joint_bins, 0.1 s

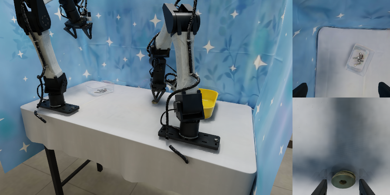R joints 38 110 71 -51 -4 98, 262 -83 23, -4 7 -100, -87 -50 1, 44. L joints 14 77 97 -85 5 11, 269 349 307, 45 1 -89, 2 -100 0, 94. Camera -552 -388 370, 85 38 -37, 40 -91 0

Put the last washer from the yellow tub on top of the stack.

128 126 131 123 128 128 118 128 128 128 128 128 128 255
